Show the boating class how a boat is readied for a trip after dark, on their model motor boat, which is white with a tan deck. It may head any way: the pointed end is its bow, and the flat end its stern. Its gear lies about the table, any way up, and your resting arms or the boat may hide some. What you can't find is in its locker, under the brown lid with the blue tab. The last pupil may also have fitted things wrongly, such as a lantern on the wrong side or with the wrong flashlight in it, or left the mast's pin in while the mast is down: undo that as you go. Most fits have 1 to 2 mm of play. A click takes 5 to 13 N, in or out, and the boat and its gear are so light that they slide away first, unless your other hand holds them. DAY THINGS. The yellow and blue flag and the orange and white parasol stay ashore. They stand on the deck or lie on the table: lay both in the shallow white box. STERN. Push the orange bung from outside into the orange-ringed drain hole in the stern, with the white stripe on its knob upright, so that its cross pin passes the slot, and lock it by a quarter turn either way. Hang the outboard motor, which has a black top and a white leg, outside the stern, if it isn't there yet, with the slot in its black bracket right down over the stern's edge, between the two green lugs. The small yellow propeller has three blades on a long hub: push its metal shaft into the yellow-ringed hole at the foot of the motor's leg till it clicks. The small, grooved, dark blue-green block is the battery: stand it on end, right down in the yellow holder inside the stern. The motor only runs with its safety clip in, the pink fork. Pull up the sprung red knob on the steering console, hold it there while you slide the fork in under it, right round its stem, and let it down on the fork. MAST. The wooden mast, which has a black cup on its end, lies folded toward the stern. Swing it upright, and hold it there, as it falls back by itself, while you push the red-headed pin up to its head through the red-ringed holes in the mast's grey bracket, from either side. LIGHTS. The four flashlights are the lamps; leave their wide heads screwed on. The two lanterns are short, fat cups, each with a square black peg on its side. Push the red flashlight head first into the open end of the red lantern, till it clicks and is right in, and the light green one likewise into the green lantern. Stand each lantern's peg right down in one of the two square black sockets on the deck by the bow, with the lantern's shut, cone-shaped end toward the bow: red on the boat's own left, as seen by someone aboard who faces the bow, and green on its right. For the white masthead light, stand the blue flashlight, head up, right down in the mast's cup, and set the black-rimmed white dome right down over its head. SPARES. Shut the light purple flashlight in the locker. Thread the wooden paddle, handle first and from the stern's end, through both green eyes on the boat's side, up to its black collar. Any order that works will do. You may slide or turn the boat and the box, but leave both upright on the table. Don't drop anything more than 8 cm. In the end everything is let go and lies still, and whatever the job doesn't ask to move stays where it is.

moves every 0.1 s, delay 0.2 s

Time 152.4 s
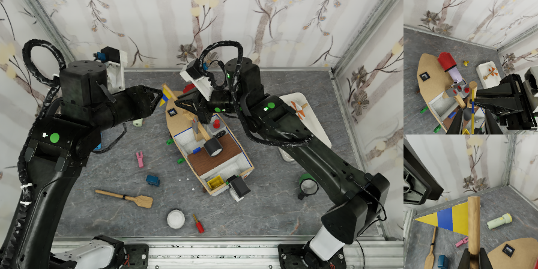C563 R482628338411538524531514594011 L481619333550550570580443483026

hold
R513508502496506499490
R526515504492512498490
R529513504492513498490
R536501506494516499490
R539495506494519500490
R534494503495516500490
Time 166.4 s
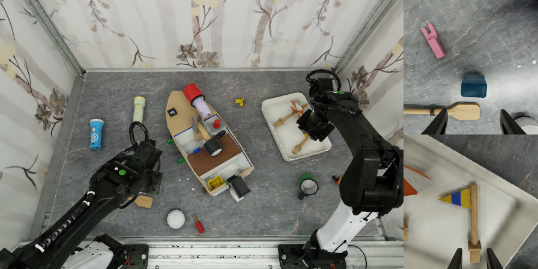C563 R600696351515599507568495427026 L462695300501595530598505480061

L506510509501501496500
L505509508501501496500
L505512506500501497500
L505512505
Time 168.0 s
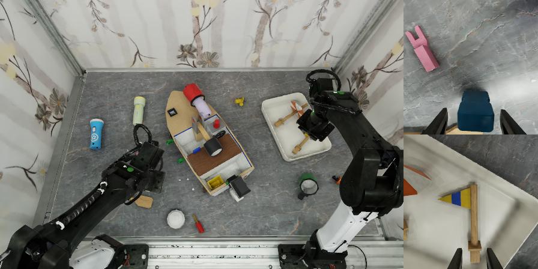C563 R600696351515599507568495427026 L462705303502595530598505479061

hold
hold
hold
L499500500500500500460
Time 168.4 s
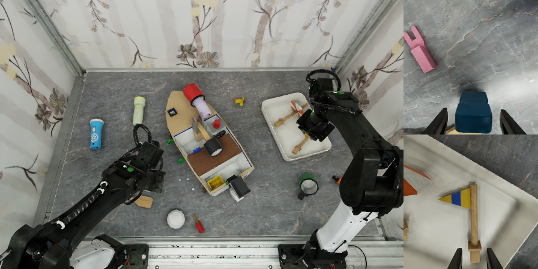C563 R600696351515599507568495427026 L463705303503595530598504478061

L500500500500500500460
L500500500500500500460
L500500499499500500461
L500500499499500500461
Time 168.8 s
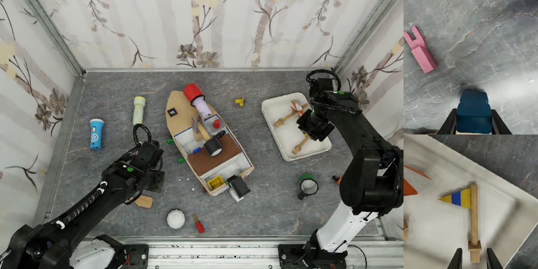C563 R600696351515599507568495427026 L463705304503595530598503478039

L500500499499500500461
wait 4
L501485499500501500490
L502470499500502500490
L507456500500508500490
L512448501502513500490
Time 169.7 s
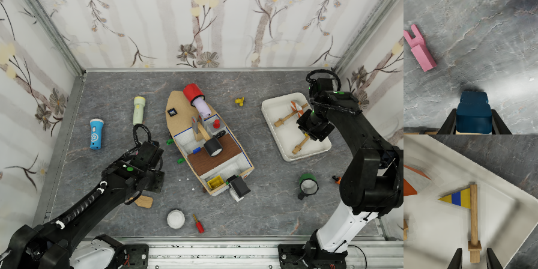C563 R600696351515599507568495427026 L463704303503596528598503478039

L515450497502520500490
L517456492500524501490
L518461490500527501490
L519463491500529501490
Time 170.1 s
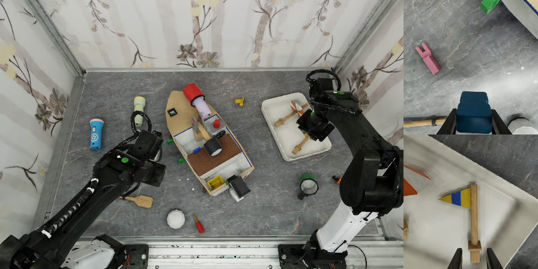C563 R600696351515599507568495427026 L466690305507595529594503467039

L520466492500529501490
L520469493500530501490
L521472493499530501490
L521474492499530501490
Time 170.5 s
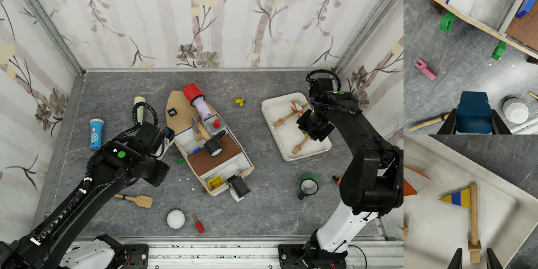C563 R600696351515599507568495427026 L470679303515595527582503444039

L522475492500530501490
L522476492500530500490
L521478492500530500490
L521480493500530500490
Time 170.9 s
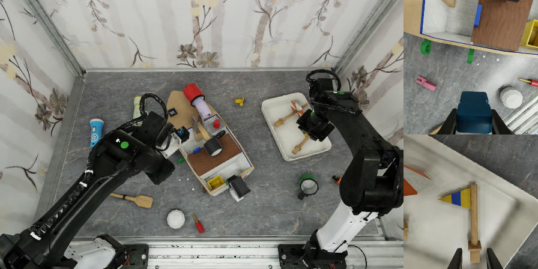C563 R600696351515599507568495427026 L475671302520596521563503423039

L522483492500530500490
L522484492500531499490
L522486492500531499490
L522488492501530499490
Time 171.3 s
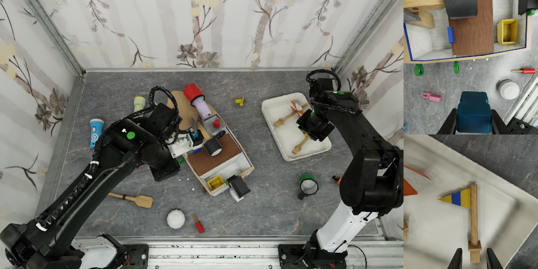C563 R600696351515599507568495427026 L480666302524596514540503408039

L523490492501530499490
L523492491500531498490
L523494492500530498490
L523496492500530498490
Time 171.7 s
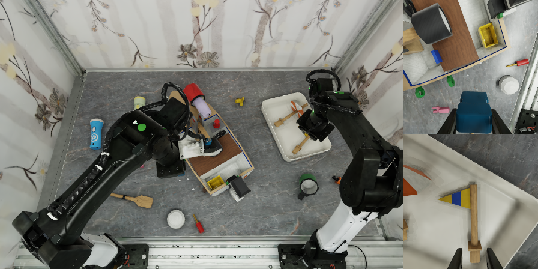C563 R600696351515599507568495427026 L485663302527596506512503401039

L523498492500531498490
L523499492500531498490
L523502492500531498490
L523503491500530498490
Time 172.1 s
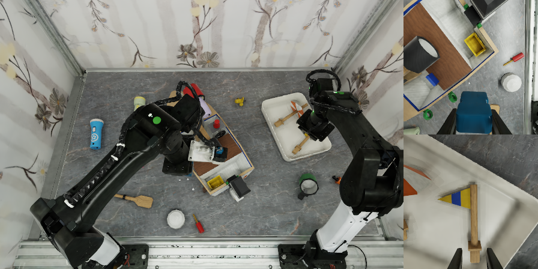C563 R600696351515599507568495427026 L490663303527596498484503401039

L523505491499530498490
L523507491499530498490
L523509491499530497490
L523512491499530497490
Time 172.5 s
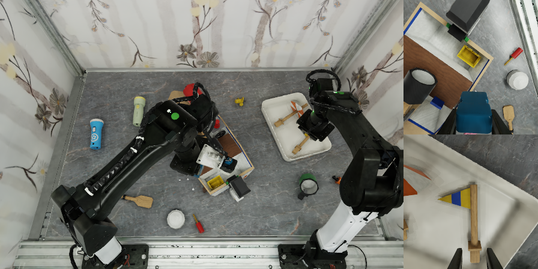C563 R600696351515599507568495427026 L496666304525596491457503410039

L522513491499530497490
L521513492499528497490
L517509492499523498490
L514507492499518498490
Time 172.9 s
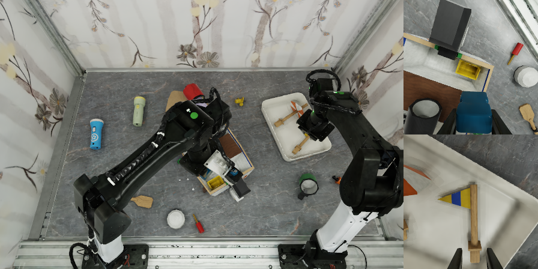C563 R600696351515599507568495427026 L502671304522596483434502425039

L511505492499514498490
L509505492499512498490
L509506494499510498490
L509506494499510498490
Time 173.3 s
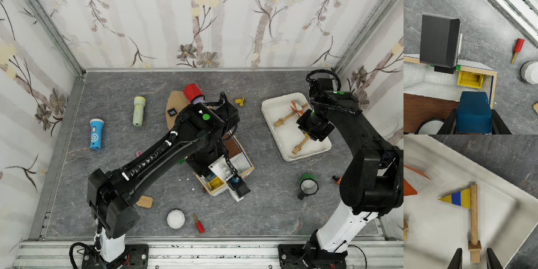C563 R600696351515599507568495427026 L505675305519596480422502438039

L510507495499509498490
L510507494499509498490
L509505495499507498490
L507502495499505499490
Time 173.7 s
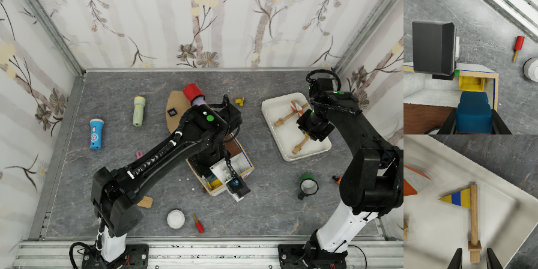C563 R600696351515599507568495427026 L507677305517596478417502444039

L505501495499503499490
L505499495
L505498495
L505498495
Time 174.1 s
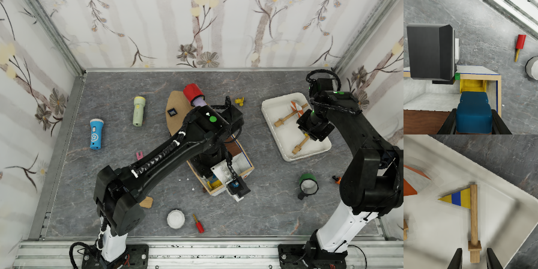C563 R600696351515599507568495427026 L508679305517596478415502447039

L504498495
L503499497
L501499498
hold
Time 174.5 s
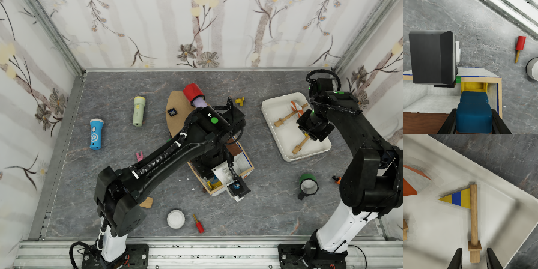C563 R600696351515599507568495427026 L509678304517596478414503448039

hold
hold
hold
L499503499500500499490
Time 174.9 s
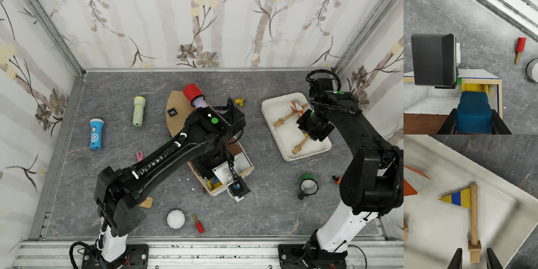C563 R600696351515599507568495427026 L509678304517596477414503448039

L498506499
L498510499500500498490
L498509500501500497490
L499506501502500495490
L500500501503500494490
L500495502504500494490
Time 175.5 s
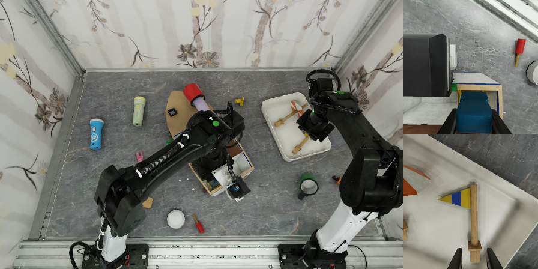C563 R600696351515599507568495427026 L509683303516595474414501449039

L500492502503499495490
L500492502503499496490
L498493501502499497490
L498493501502499498490
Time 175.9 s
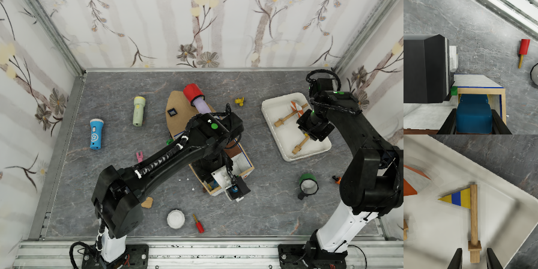C563 R600696351515599507568495427026 L509684303519595475414504449039

L498493501
L498495501
L499498501
hold
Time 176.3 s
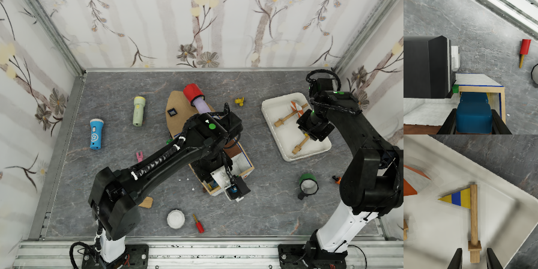C563 R600696351515599507568495427026 L509683303521595477414506449039

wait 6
L500503501
L500505502
L500507502499500501490
L500508502
L500510502498500502490
L500512502498500503490
L501514502497500503490
L501516502497500503490
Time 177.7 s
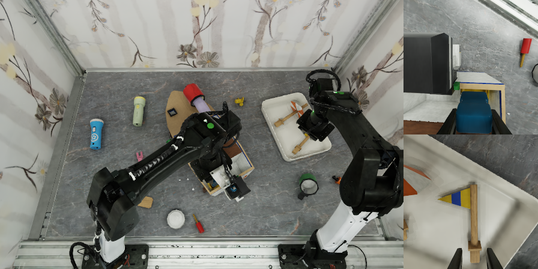C563 R600696351515599507568495427026 L509682303521595477414507449039

L501517501498500503490
L501517501
L500517501
L501517501500500501490
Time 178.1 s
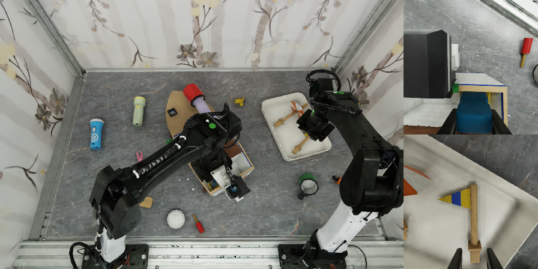C563 R600696351515599507568495427026 L509685303520595476414505449039

L501517500
L502517500
L502511500
L502507500
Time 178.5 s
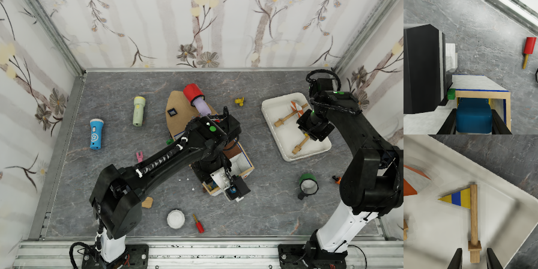C563 R600696351515599507568495427026 L509689303520595476414505449039

L502505500
L501504500
L501504499
L501504499
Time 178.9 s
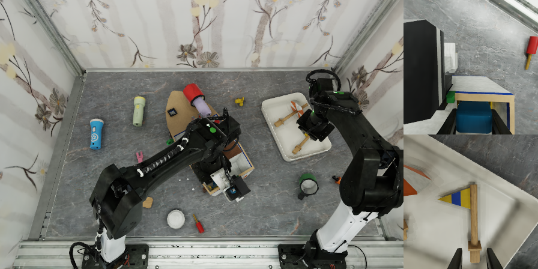C563 R600696351515599507568495427026 L509690303520595476414505449039

L500504500
L500504501
L499504501
L500503500
L500503501
L500503501
L499503501
L499503501
L500503501
L500503501
L500503500
L500501500
L500499500
L500499500500500500514
L500499500500500500510
L500499500500500500509
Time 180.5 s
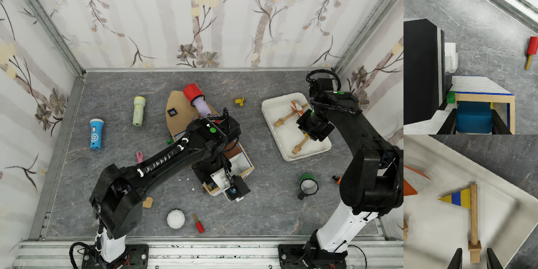C563 R600696351515599507568495427026 L509690303520595476415505448039

L500496499
L500493499
L500493499
L500493499
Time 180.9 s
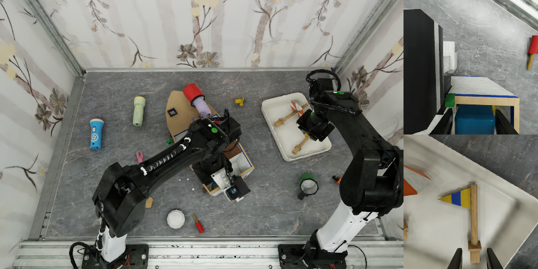C563 R600696351515599507568495427026 L509692304519595476415504448049

L500493499
L500493499
L500493499
L500493499
L500494499
L500496499
L501498500
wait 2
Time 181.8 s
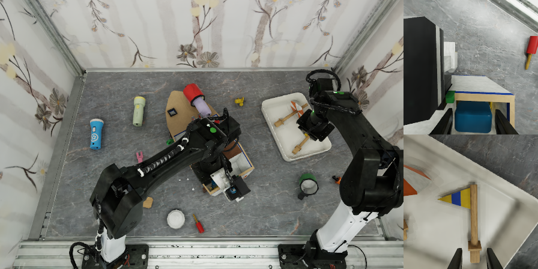C563 R600696351515599507568495427026 L509690304520595476415505448049

hold
R499495487501497501500 L499491503
R499490472501495501500 L497482505
R498483461502493501500 L496475506
R494472462505490501500 L493476506499498500500
R490470465507489501500 L490479506497497501500
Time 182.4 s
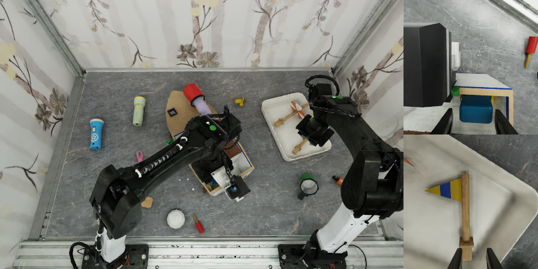C563 R599699345514599503569492428026 L510686304521595478415507448049

R488475463505488501500 L488482506497496501500
R486480461504488501500 L489484508497493499460
R484482460503487501500 L490489508496490498460
R484483458502487501500 L491489509496487496470
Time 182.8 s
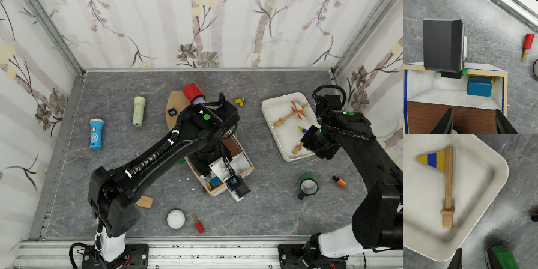C563 R597691332514599509575495434026 L508677308524595480417509445040

R483483457502487501500 L493487511497485494490
R482485456502487501500 L494485512498484493500
R481486455501486501500 L496486513499484492500
R480488455500486501500 L497490514499483492500
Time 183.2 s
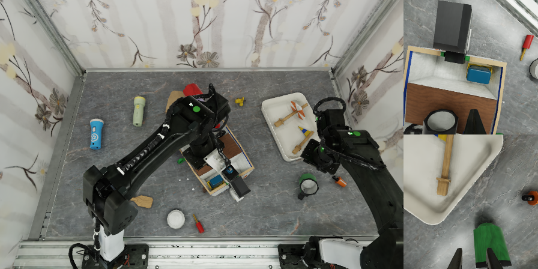C563 R592686320513598514582497443026 L504674310528594480425509435000

R479489456500487501500 L497494515498483492500
R478491455500487501500 L497496516498483491500
R477492455500487501500 L498497517498483491500
R477493455499488501500 L498497516498484490500
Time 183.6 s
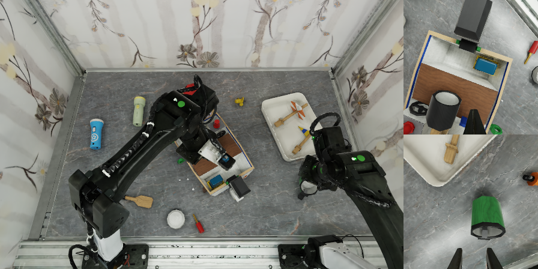C563 R584682307510598518590499456026 L502670313537592485437513423000

R478494456499490500500 L499496516498484490500
R488497468499496499500 L501497512499489492500
R489498470499497499500 L501498513499488492500
R486499469500496499500 L501499514499488491500
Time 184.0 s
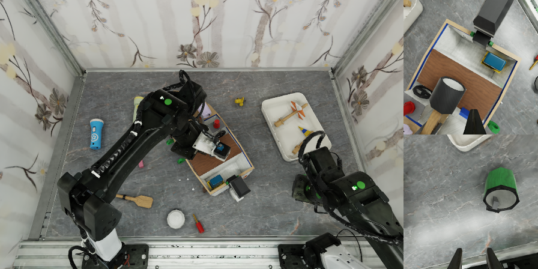C563 R574680295505598521596501474026 L500669316545589490451515414000

R478498465501492499500 L498500516498485490500
R487498474 L500500514499489492500
R488500478501500499500 L501500514500489491500
R485500479502500499500 L501501514500488491500
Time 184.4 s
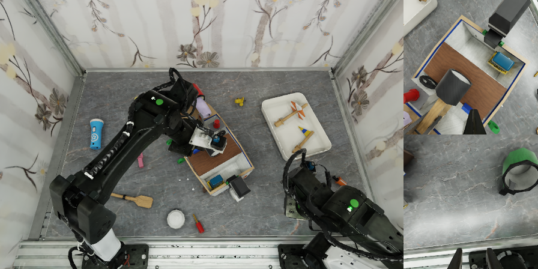C563 R565679285503598521599500488026 L499669319551586494464515408000

R475501474503494500500 L499502516499486490500
R471501477503495501500 L498501518499485489500
R469502481504496501500 L499502519499485488500
R466502484504496502500 L499503518499485487500
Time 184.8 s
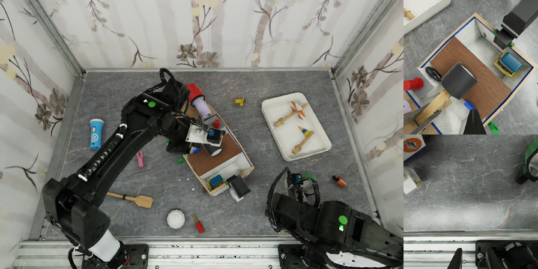C563 R557680276500598522600500499026 L498670321556583499476515404000

R460501488505495504500 L500504518499485487500
R455500492505494506500 L500505518500485486500
R452499493505493507500 L501505519500485486500
R450500495504492507500 L501506519501485486500
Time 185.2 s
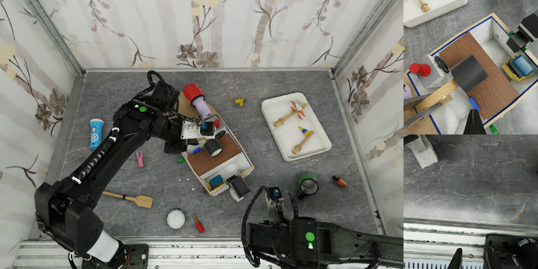C563 R547684269504597522599494510026 L496672323562578505493512401000

R449501496504491507500 L501506520501485486500
R448502497504490507500 L501507519501486486500
R448503499504488507500 L501508519501486485500
R447504500504487507500 L501510518502486485500
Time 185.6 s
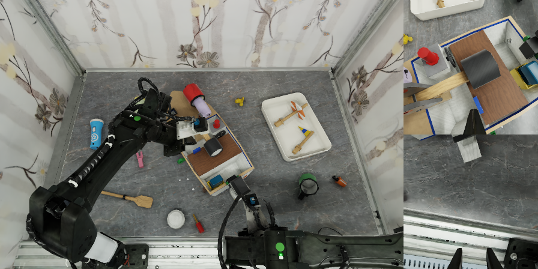C563 R533687266501597524598494519026 L495676325568572512509508401000

R447504501504487506500 L501511517502487485500
R446505504504487506500 L506511518503488486500
R449505506504488506500 L510510519504490487500
R454504507503489506500 L512508517504492489500
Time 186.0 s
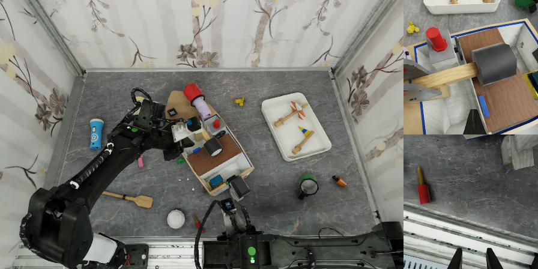C563 R519691265497597526595495530026 L495683326572566519524502403000

R462501507503491505500 L512506515505495490500
R469500508503493505500 L509503513504497493500
R475501510503495505500 L506503510504498495500
R480501510502496504500 L505504508503500496500
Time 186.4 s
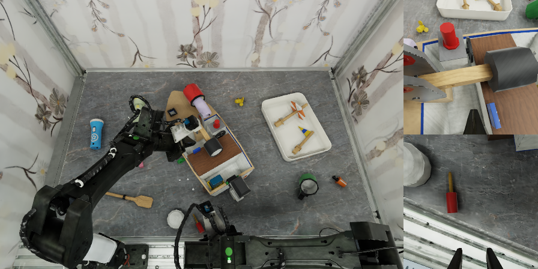C563 R508696265493596526592496540026 L497686329576560526533500406000

R482501509502497504500 L504506506502500497500
R484500508502498504500 L504506505
R484499507502498504500 L504507504
R485499507502498504500 L502507503
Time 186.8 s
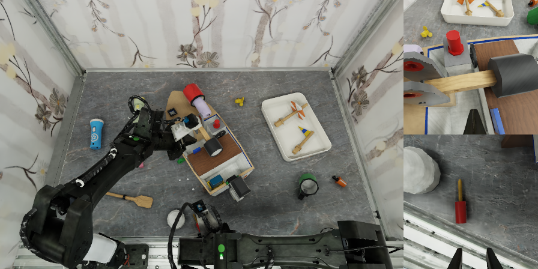C563 R504699266491596527590496543026 L498685330577557528534501406000

R486499508501498503500 L501503502
R487498507501499503500 L501500502
R488496506501499503500 L501498502
R489494504501499504500
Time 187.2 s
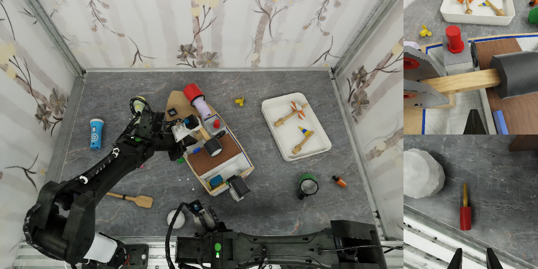C563 R502700267490596527590496544026 L498687331577557528534500406000

R490493504501499504500
R492493504501500503500
R493493504501500503500
R493493503501500503500
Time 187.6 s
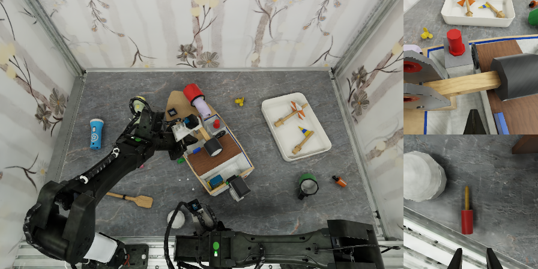C563 R501701267490596527589497545026 L499686331578556529534501406000

R494494503
R495495503
R497496502
R499498501
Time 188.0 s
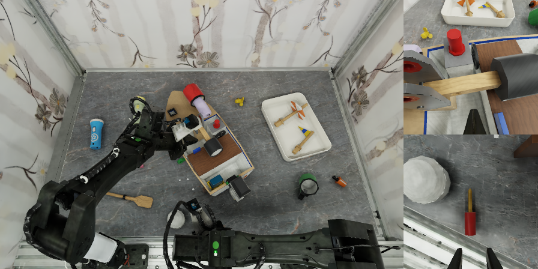C563 R499700268488596527589498545026 L499687331578556529534501406000

hold
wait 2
R498509503
R496517505
R495523507499500500500
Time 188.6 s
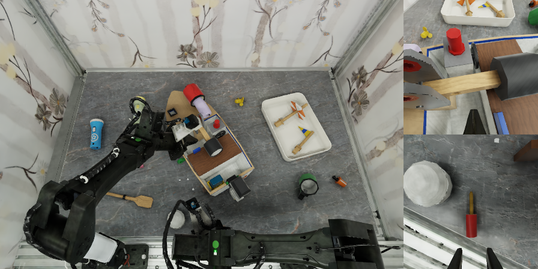C563 R499699268487595528589499545026 L499687331578556528534501406000

R499528507
R501527505498499497500
R501522502498499498500
R501520501
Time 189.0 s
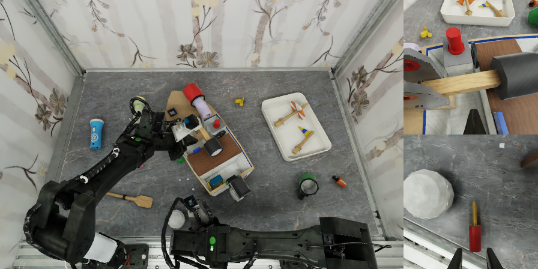C563 R496703271486595528590500544026 L499687331578556528534501406000

R503519500498499498500
R504520500498499497500
R504520499498499497500
R505519499497499497500
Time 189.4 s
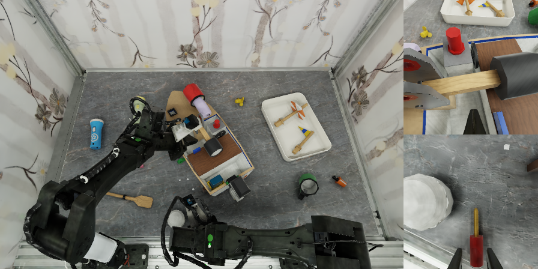C563 R495706272485595529589500545026 L499687331578556528534501406000

R506516498497500497500
R506513498497500497500
R507512496497499497500
R507512496497499497500
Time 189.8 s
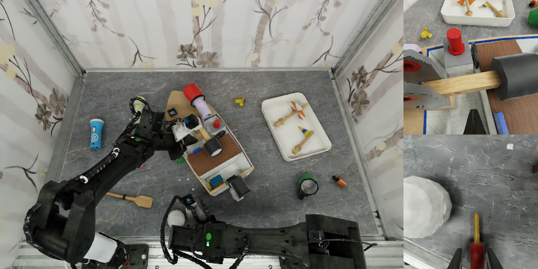C563 R495708273485595529589500545026 L499687331578556528534501406000

R507511496497499497500
R507512496497500497500
R507510496498500497500
R505507497
